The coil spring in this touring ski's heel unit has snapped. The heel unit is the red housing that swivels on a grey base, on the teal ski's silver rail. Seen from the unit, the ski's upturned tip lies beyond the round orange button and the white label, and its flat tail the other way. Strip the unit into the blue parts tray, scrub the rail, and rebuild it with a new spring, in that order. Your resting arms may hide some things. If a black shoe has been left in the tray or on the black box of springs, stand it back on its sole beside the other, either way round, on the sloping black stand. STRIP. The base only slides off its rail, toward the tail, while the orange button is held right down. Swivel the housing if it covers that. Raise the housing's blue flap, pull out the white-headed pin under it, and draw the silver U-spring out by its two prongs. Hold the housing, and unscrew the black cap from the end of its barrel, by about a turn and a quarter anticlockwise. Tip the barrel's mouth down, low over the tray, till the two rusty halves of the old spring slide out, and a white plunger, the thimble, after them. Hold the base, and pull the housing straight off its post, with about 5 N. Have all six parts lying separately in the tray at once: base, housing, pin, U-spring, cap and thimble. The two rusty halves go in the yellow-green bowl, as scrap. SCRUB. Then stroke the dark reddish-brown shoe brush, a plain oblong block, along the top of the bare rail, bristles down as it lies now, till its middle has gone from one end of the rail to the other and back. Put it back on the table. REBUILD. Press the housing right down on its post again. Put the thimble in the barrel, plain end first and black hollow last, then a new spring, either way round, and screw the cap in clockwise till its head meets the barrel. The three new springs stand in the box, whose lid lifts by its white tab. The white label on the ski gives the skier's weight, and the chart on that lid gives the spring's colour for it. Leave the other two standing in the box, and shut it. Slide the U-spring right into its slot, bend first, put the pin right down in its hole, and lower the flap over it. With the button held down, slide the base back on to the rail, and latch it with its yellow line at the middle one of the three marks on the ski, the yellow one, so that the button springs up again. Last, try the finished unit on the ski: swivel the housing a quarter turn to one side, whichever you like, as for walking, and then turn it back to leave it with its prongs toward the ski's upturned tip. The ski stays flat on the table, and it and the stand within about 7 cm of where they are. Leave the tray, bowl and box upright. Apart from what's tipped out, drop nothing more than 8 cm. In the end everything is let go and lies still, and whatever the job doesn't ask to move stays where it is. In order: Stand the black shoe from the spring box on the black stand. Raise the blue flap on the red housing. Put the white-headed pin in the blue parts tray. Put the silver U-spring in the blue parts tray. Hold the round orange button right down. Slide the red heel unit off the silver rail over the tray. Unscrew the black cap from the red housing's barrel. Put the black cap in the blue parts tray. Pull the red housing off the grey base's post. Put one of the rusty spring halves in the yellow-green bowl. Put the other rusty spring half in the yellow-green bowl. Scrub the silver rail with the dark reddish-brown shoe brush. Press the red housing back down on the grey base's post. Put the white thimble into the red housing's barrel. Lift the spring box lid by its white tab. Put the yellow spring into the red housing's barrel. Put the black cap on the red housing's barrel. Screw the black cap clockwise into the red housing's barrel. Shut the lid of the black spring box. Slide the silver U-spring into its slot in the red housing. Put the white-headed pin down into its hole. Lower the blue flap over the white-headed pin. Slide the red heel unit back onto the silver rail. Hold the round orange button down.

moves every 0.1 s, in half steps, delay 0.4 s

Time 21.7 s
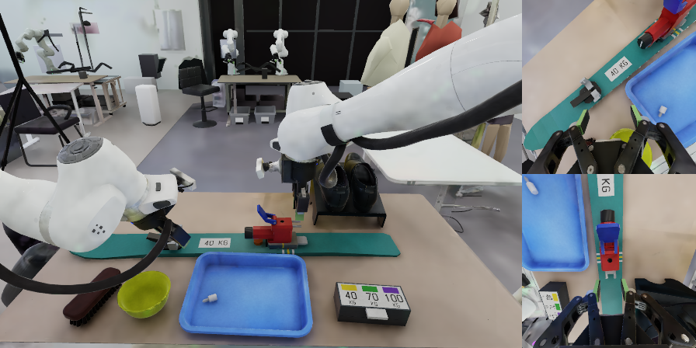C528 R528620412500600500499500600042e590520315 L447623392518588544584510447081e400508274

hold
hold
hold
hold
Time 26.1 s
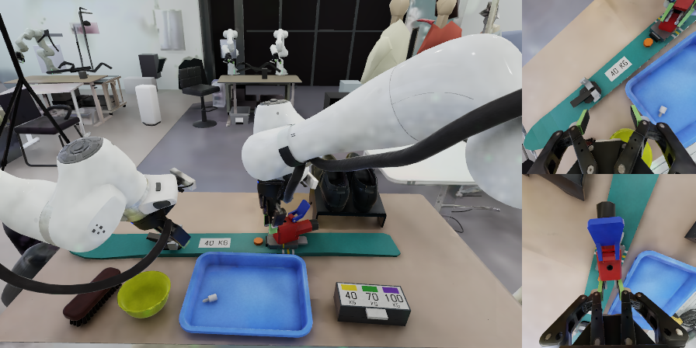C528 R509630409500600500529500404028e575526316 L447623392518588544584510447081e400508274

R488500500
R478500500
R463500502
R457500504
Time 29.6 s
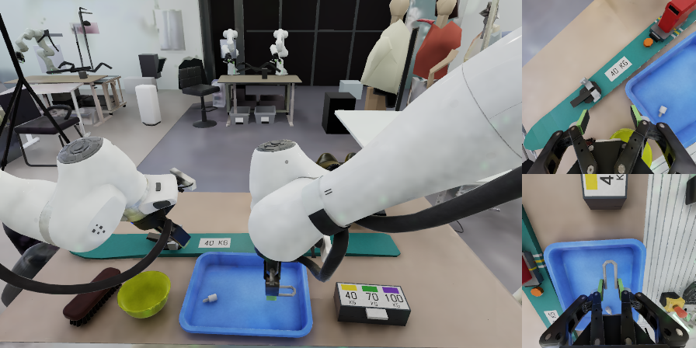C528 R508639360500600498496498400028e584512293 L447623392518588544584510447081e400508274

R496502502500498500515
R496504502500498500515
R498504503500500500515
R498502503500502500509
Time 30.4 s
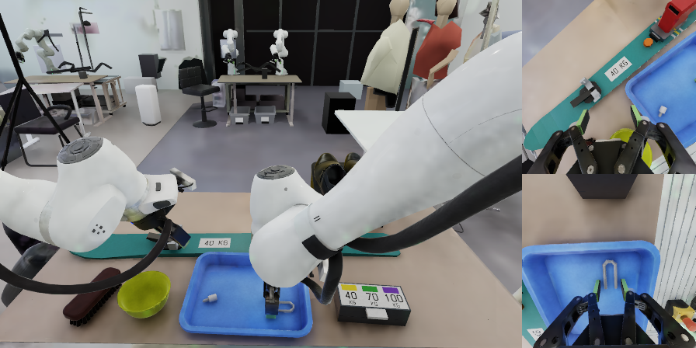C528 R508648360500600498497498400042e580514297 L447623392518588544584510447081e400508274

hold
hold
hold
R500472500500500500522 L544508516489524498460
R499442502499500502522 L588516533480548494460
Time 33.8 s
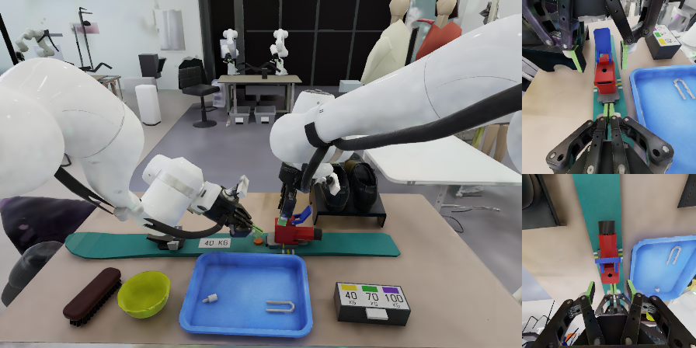C528 R516625412480598501492500400064e582520312 L502638411579562500501499400000e424526320

R498508503 L502512501
R499500502501500503460 L501510503
R499500502499500502460 L501506503
R498500499500500500460 L500504500
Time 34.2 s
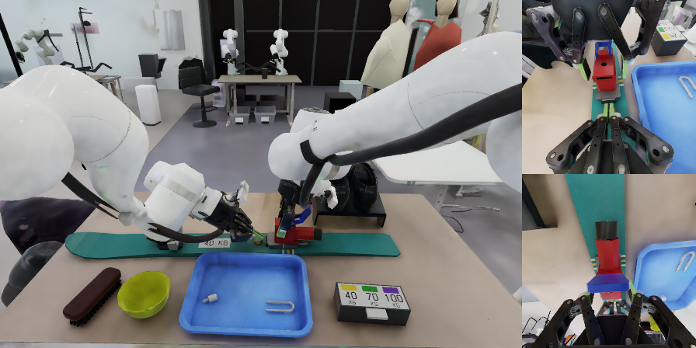C528 R516634412480598501492500400064e580523314 L502641412579561501502500400000e425528322

R498500499500500500460 L500504500
R499500502500500500460 L500504500
R499500502500500500460
R499500502500500500460
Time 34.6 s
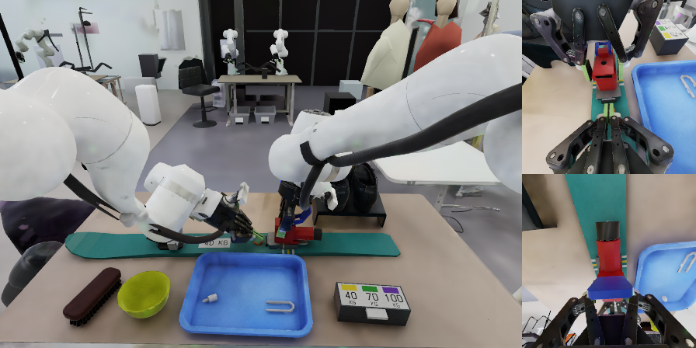C528 R516634412479598501492500400049e580523315 L502642412579561501502500400000e425528322

hold
hold
hold
hold
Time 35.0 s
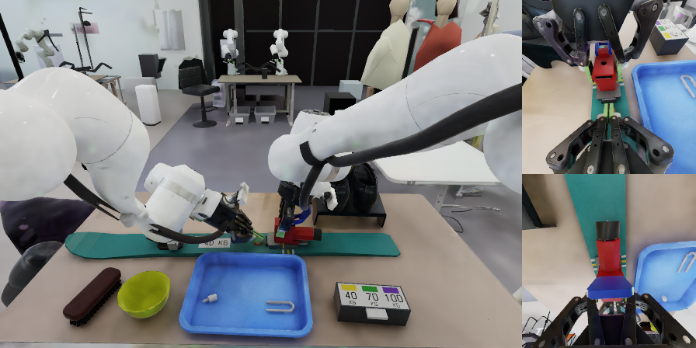C528 R516634412480598501493500400045e580523315 L502642412579561501502500400000e425528322

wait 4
R510500499
R519500500
R529500500
R536500499
R536500499
R534500498
R533500500
R534500498
R534500498
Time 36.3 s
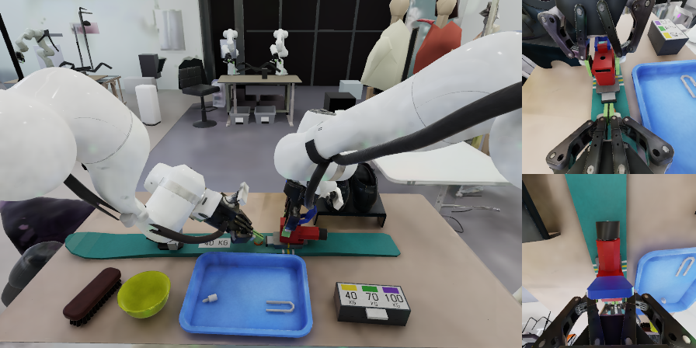C528 R520634412480598501492500400045e581522314 L502642412579561501502500400000e425528322

R534500498
R532498499
R532498499
R532498499
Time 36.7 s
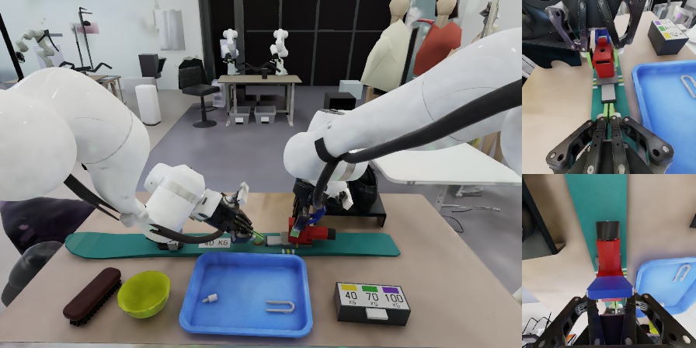C528 R526634413480598501492500400045e584521313 L502642412579561501502500400000e425528322

R534498498
R534498498
R533498497
R530498498
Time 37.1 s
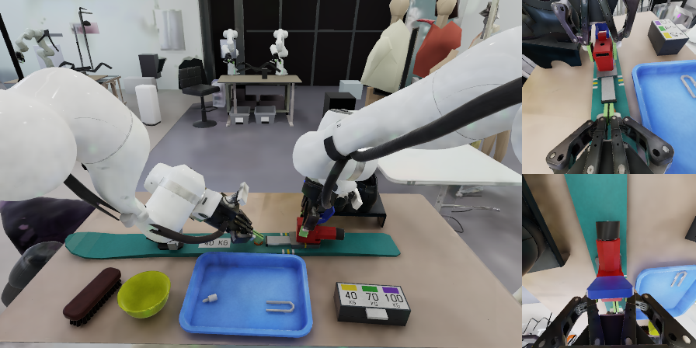C528 R532634413480598501492500400045e586519312 L502642412579561501502500400000e425528322

R530498498
R530498498
R531498496
R519498496
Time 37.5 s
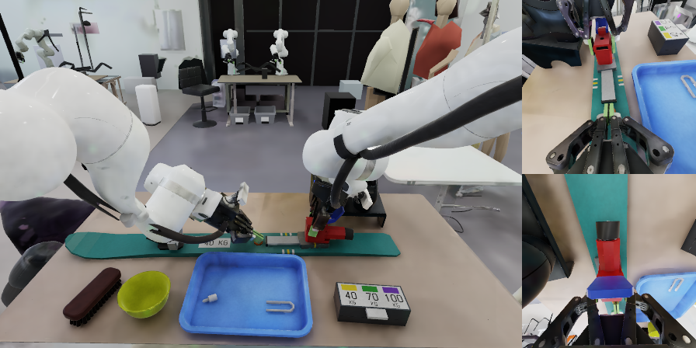C528 R539634413480598501492500400045e588518311 L502642412579561501502500400000e425528322

R507498497
hold
hold
hold
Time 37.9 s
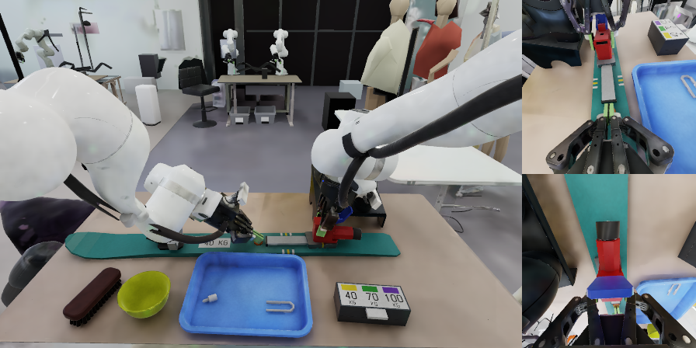C528 R544634413480598501492500400045e589518310 L502642412579561501502500400000e425528322

hold
hold
hold
hold
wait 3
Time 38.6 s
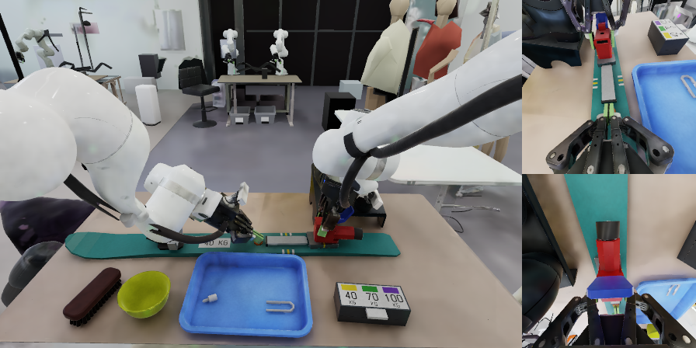C528 R544634413480598501493500400045e590517310 L502642412579561501502500400000e425528322

hold
R500478500 L484472499
R498456499 L469442499
R472438480 L463410498512514508540
R448440462 L474400493523530512540
R444462462508476503490 L489400495529542518540
R461478475516452508490 L493402496533548519540
R488494492523436512490 L497398498533552519531
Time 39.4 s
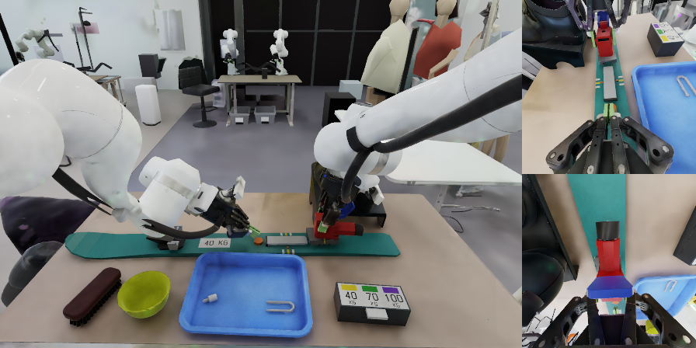C528 R544628412479598502492500400045e591516307 L498635412578562502500502400001e423525319

R489498495526428512490 L502398497531554518523
R486500496530428512490 L509400497528556516514
R487500499533430512490 L516402498526556515506
R488500500534430510490 L530430498525558513500
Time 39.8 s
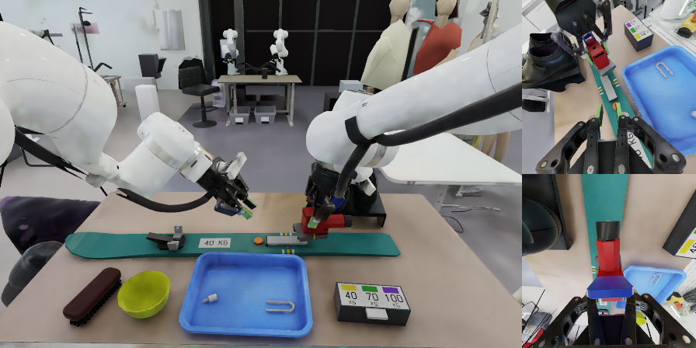C528 R534621406475597504517508402045e592513301 L496615412569572494468524408031e419520312

R488500497535430508490 L543452499525558513500
R485498497538430508490 L529482502513534509500
R488500500541432507490 L505490503503508502500
R488502500543434506490 L487494499
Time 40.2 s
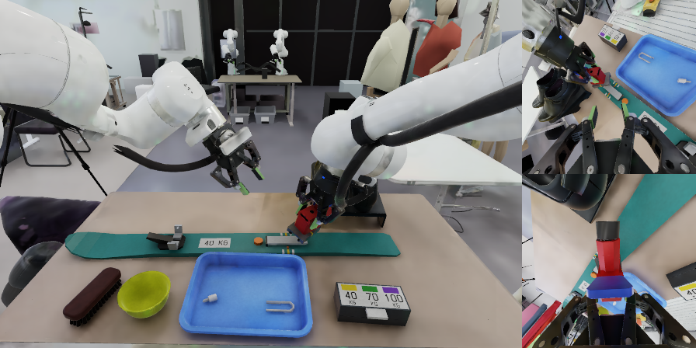C528 R532621405465593509563531429045e593512298 L499596411557581485431536437050e419519311

R487502499543434506490 L493492496
R487500499547434504490 L500492496
R488498500546440503490 L499492497
R493498500531462503490 L498494499
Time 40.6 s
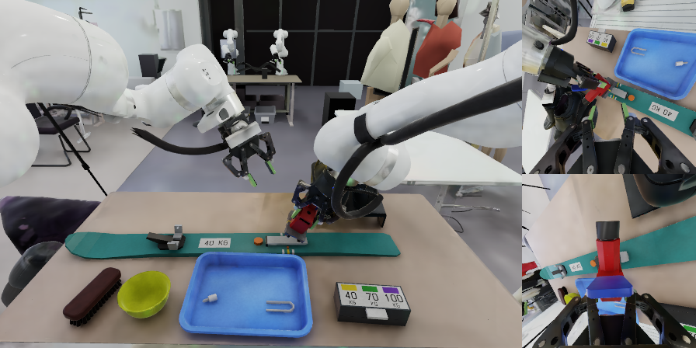C528 R529621405455588514586547481045e594511297 L504593411549585481419538456049e422522315

R491500499532460502490
R489498502543450499490
R490498501531466503490
R493502500535464501490
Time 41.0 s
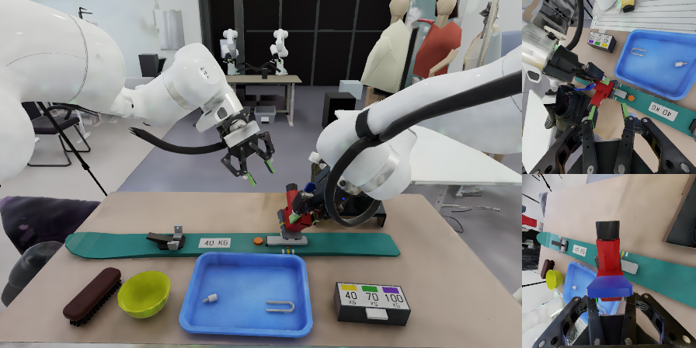C528 R527621404446582519582546533045e594511296 L504592411550585481419538456049e422522315

R492500502544454498490
R489498502532466502490
R493502500536466499490
R489500502547456497490
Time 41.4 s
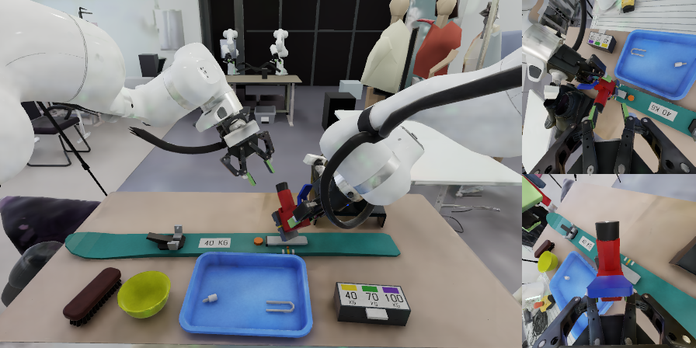C528 R525621404441577522568533566045e594511296 L504592411550585481419538456049e422522315

R487500501537468502490
R496502502513488501490
R500498504
R495496504
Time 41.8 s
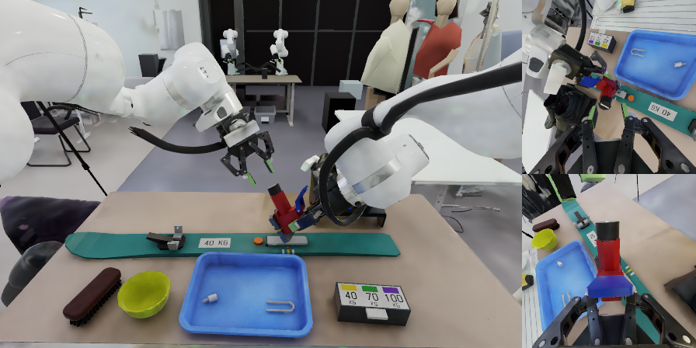C528 R524621403435572525545510589045e594511296 L504592411550585481419538456049e422522315

R496498502
R496498502
hold
hold
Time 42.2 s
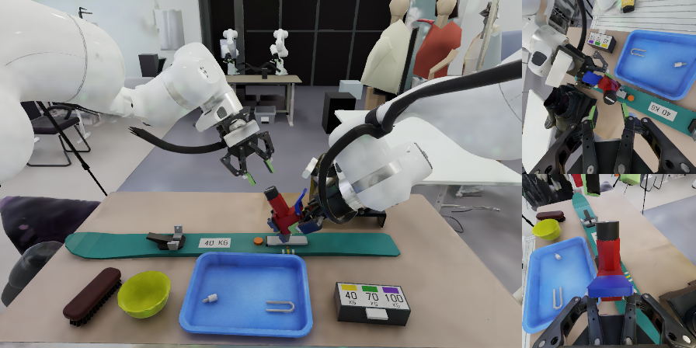C528 R523622403433569526536500593045e594511297 L504592411550585481419538456049e422522315

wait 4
L513522491497492501500
L525544483496486502500
L530548483499492502500
L523534491
L506512502
L503506502
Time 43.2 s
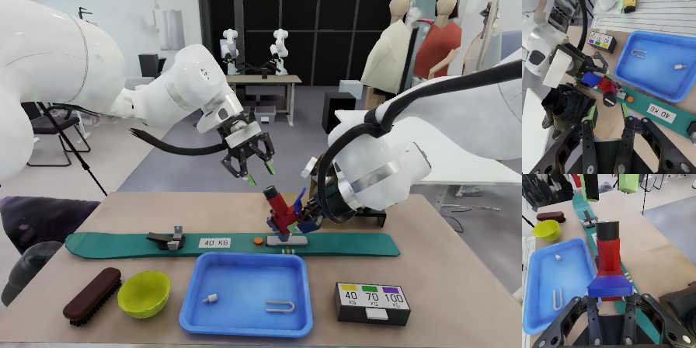C528 R523621404432569526536500593045e594511297 L505594410550585481420536452049e422522314

L504500500499500497460
L504500500499500497460
L502502501501500498460
L502502501501500498461
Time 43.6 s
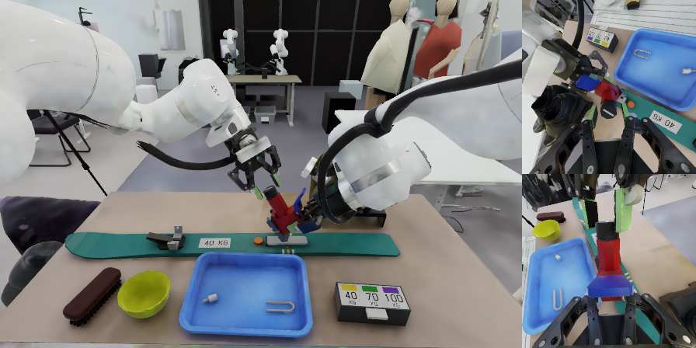C528 R523621404432569526536500593045e594511297 L508600408549585482421535450049e424522314

L502502501500498500467
L500500500500500500467
L500500500500500500467
hold
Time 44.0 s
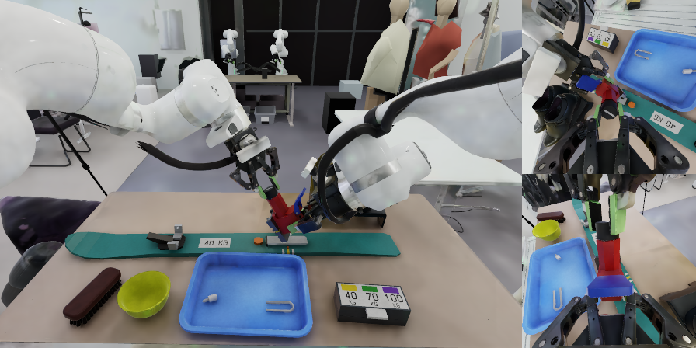C528 R523621404432569526536500593045e594511297 L509600408550585482421536450033e424522314

L500500500476460508490
L500500500454420516490
L500500500447410520490
L500500500447410520490
L500500500448412519490
L501500498466448512490
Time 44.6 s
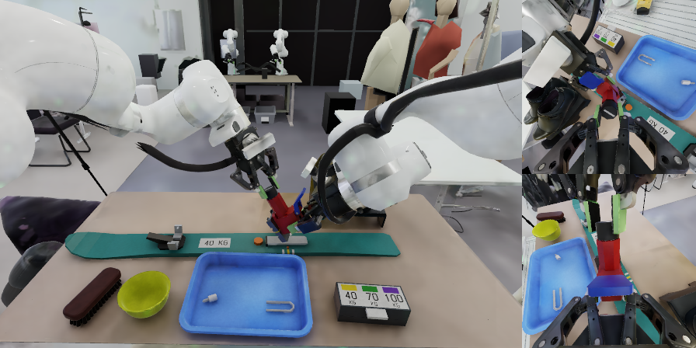C528 R523621404432569526536500593045e594511297 L509600408550585482432526431033e424522314

L499498497466448512490
L499498497451422516490
L500498496447410520490
L500498496447410520490
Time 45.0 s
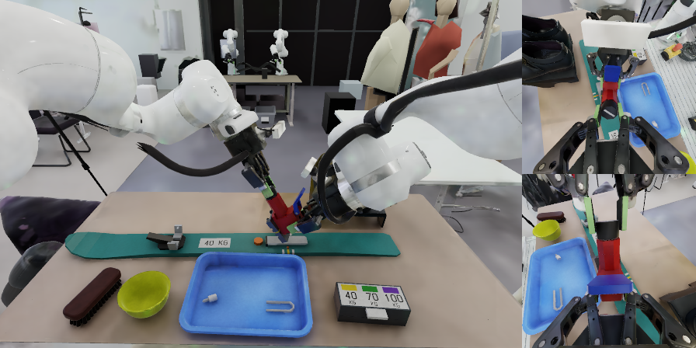C528 R523621404432569526536500593045e594511297 L508600408550585483486489402033e424522314

L502498494448414519490
L502498494466448512490
L503498492466446512490
L503498492451422516490
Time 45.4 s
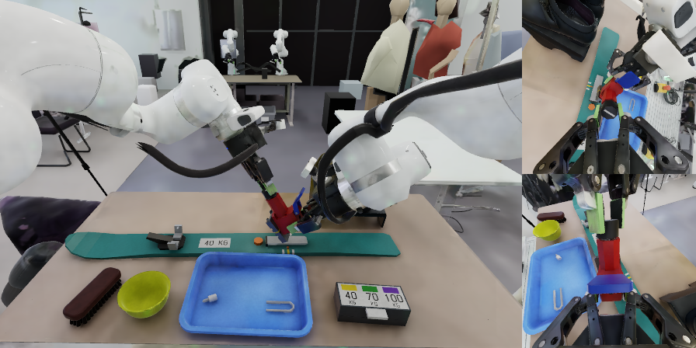C528 R523621403432569526535500594045e594511297 L508600409550585483542459419033e425522313

L501498491445412519490
L503496492443410518490
L504496491446414518490
L504496491466448512490
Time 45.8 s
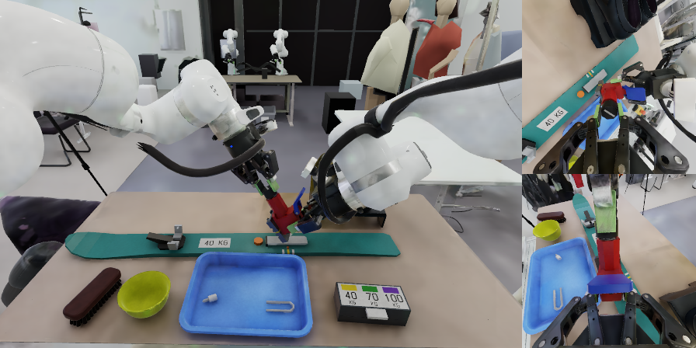C528 R523621403432569526536500593045e594511297 L508600409550585483578447467033e425522313

L504496491466448512490
L504496491450422515490
L505494492446410518490
L505494492446414518490
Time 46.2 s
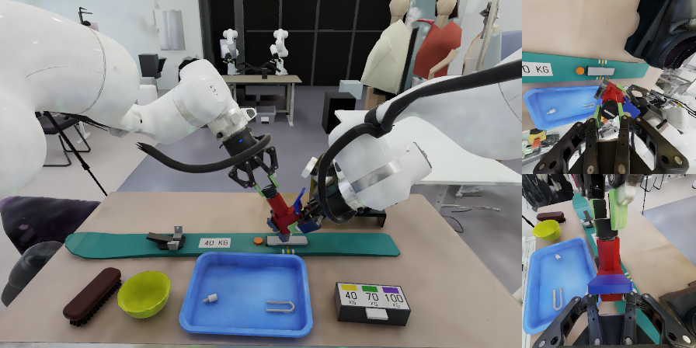C528 R523621404432569526536500593045e594511297 L507600410550585483583458537033e426522312

L505494492467448510490
L507494493467448510490
L507496493451422516490
L507494493445410519490
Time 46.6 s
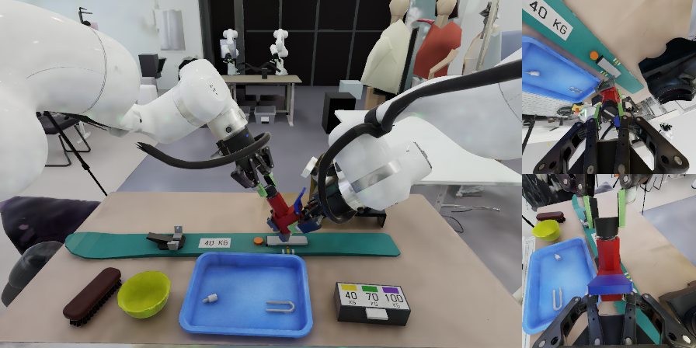C528 R523621404433569526536500593045e594511297 L507600409550585483549488586033e427522312

L506494494446414518490
L508494495467446510490
L507496497467446510490
L507496497476460508490
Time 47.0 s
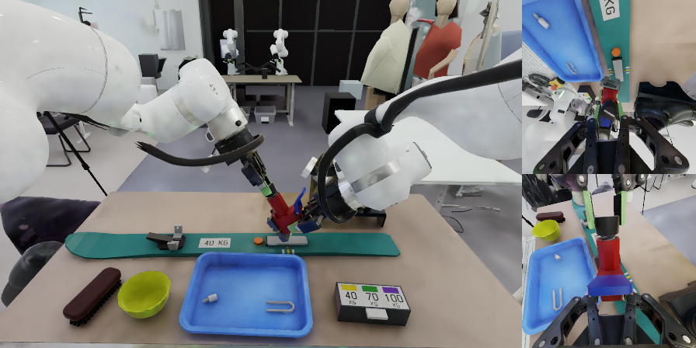C528 R523621404433569526536500593045e594511297 L507599409550585483500520598033e427522311

L507498497493490503490
L507498497500502500521
L507498497501502498521
L507498497507510497521
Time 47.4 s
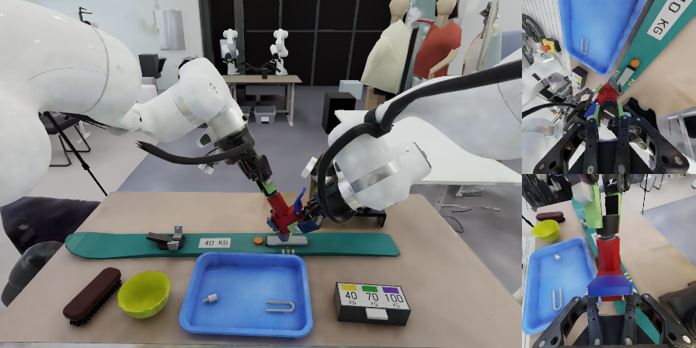C528 R523621404433569526536500593045e594511297 L507599409550585482455543578033e428522311

R504500500 L504498500512520496515
R508500503 L499498502531554489507
R504500500 L497500501547580483500
L496500502532554487500
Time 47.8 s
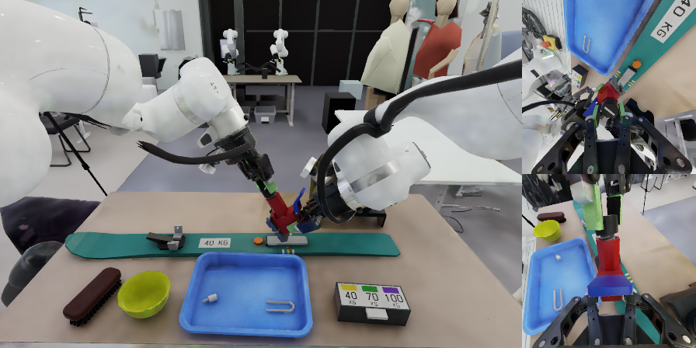C528 R522621403432569526535500594045e593511297 L508599408550585482455543578043e428522311

L494500501534556488500
L499498497547578485500
L497500501534554488500
L496502502534558488500
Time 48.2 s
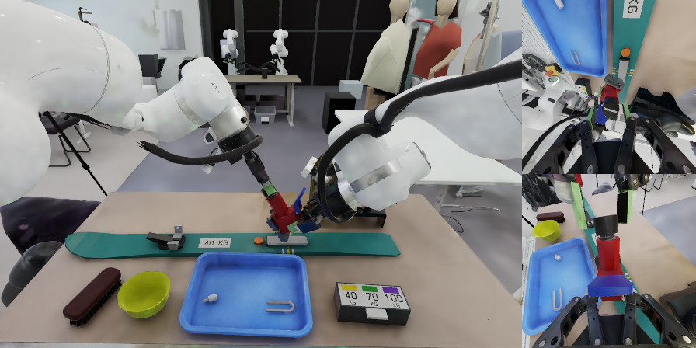C528 R523621404432569526536500593045e594511297 L508599408550585482492525596054e428522311

L498500499546580484500
L500498500531554489500
L496500502534556488500
L497500501547580483500
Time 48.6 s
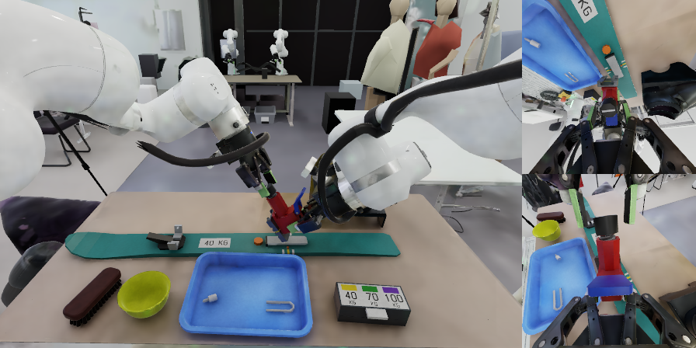C528 R523621404432569526536500593045e594511297 L508599408550585483537497593054e426522312

L497500501532556487500
L494500501535558487500
L498500499547580483500
L500500500534556488500
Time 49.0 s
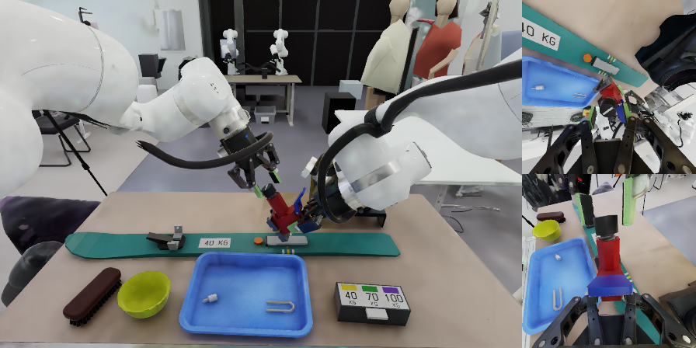C528 R523621404432569526536500593045e594511297 L508599408550585482575468558054e426522312

L495502504534558488500
L497500501547578485500
L500500500532554487500
L496500502534558488500
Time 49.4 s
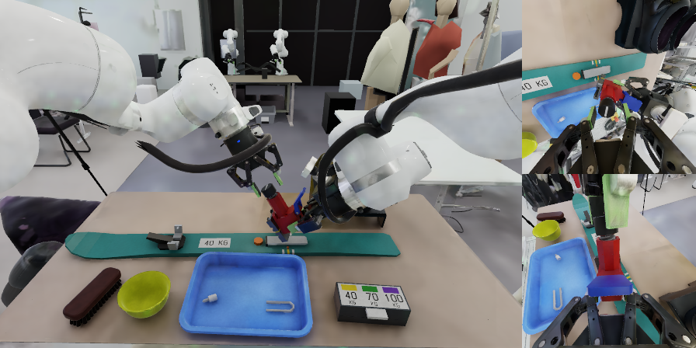C528 R523621404432569526536500593045e594511297 L508599408550585482586450507054e425522313

L497500501547580483500
L497500501531554489500
L496500502534556488500
L499500502549580484500
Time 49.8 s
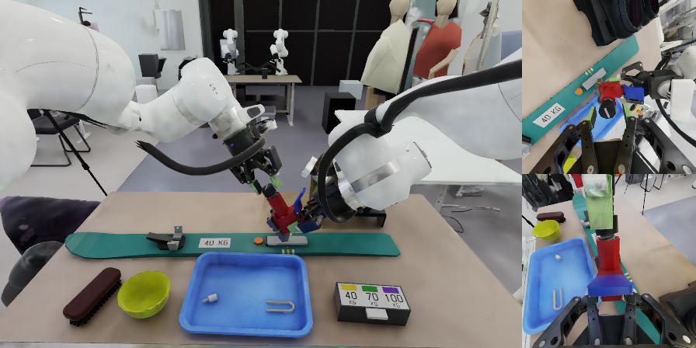C528 R523621404432569526536500593045e594511297 L508599408550585482573448455054e424522314

L500500500534556488500
L494502501534558488500
L497500501547580483500
L498498499532554487500
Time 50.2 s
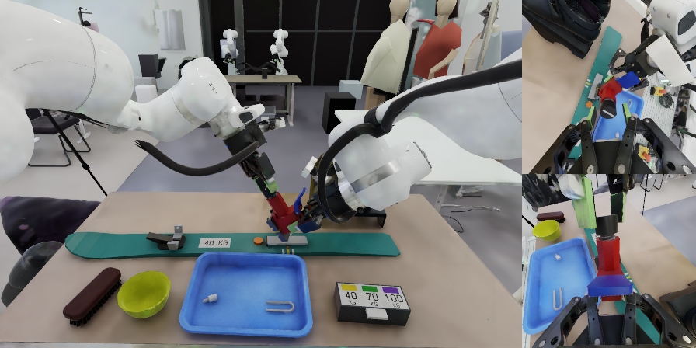C528 R523621404432569526536500593045e594511297 L508599408550585482534462414054e423522314

L494500501509516497500
hold
hold
hold
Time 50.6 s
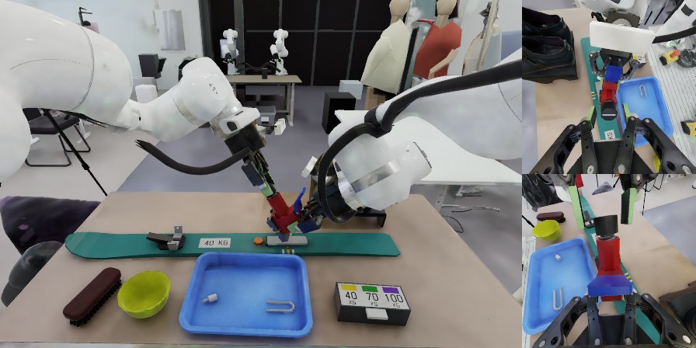C528 R523621404432569526536500593045e594511297 L508599408550585482486488402054e422522315

hold
hold
hold
hold
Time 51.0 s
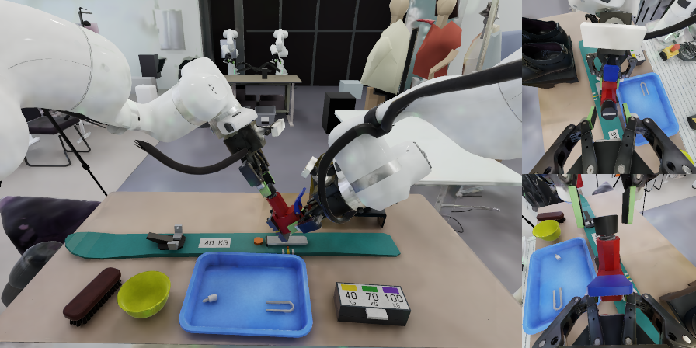C528 R523621404432569526536500593045e594511297 L508599408550585482482490402054e422522315

L502502501
L502504504501498498500
L502504504503498499460
L502502501503500499460
L502500497501502498460
L501500498500500500460
L500502500500500500466
L502500501500500500466
L500500500477462507466
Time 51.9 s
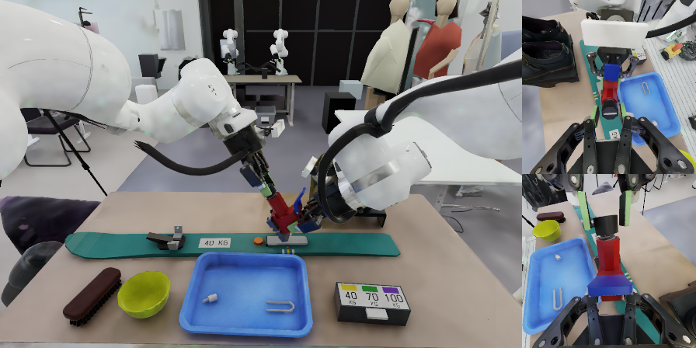C528 R523621404432569526536500593045e594511297 L508599409550585483482491402038e422522314

L500500500454424516490
L502498501448412519490
L503498499448412519490
L501498498446410518490
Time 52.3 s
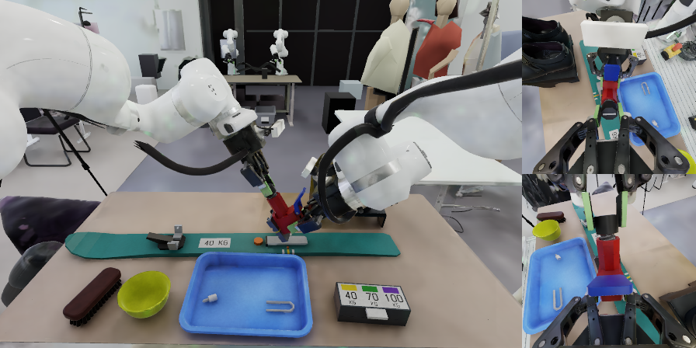C528 R523621404432569526536500593045e594511297 L508599409551585483488487402034e422522314

L501498498446410518490
L502498497446412518490
L502496497445410519490
L502496497446410518490
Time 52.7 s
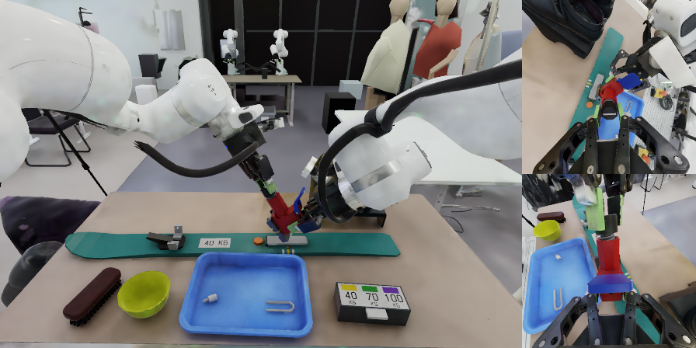C528 R523621404432569526536500593045e594511297 L508599409551585483551455426034e422522314

L503496495445410519490
L503496495444410516490
L503496495446412518490
L505496496467448510490
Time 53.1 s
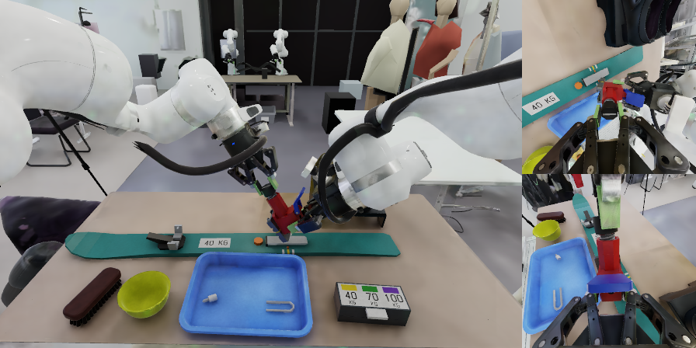C528 R523621404432569526536500593045e594511297 L507599409551585484585448495034e423522314

L506496494467448510490
L505496496453422515490
L506496494446412518490
L506496494446410518490
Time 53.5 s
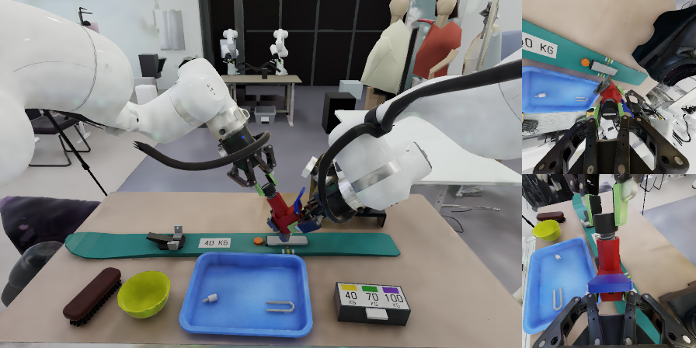C528 R523621404432569526536500593045e594511297 L507599410550585483572469562034e424521313

L506494494446410518490
L505496496446410518490
L504492498450418515490
L503488499455426514490
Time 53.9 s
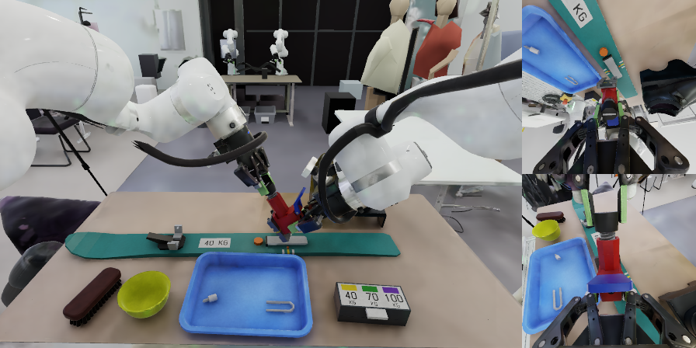C528 R523621404433569526536500593045e594511297 L507599409550585483527503596034e424521312

L494476501476460508490
R501504498 L488464504494492501490
R502506497 L490472505
R503502499 L494490501
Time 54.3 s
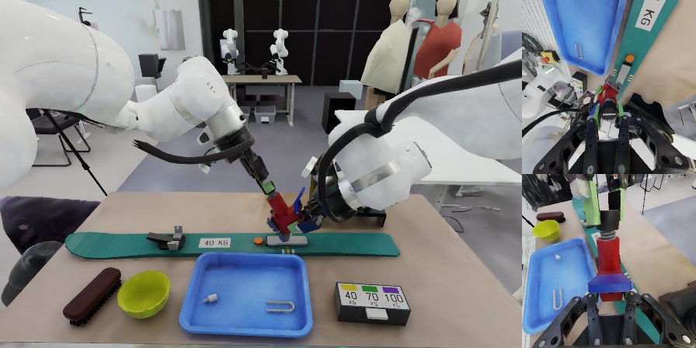C528 R523621404432569526536500593045e594511297 L506598409550585483464538585034e425521312

R503498502 L503504499
hold
hold
hold
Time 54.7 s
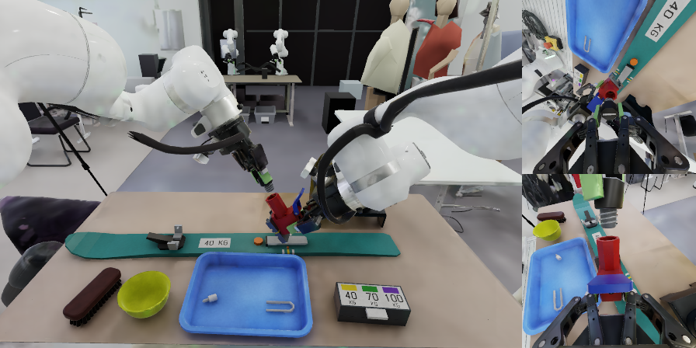C528 R522622404432569526536500593045e593511297 L504593410551584483455543578033e424521311

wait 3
L487484491506510502490
L475468484515522503490
L479490448528544504490
L493526422537562505490
L511556412539568506490
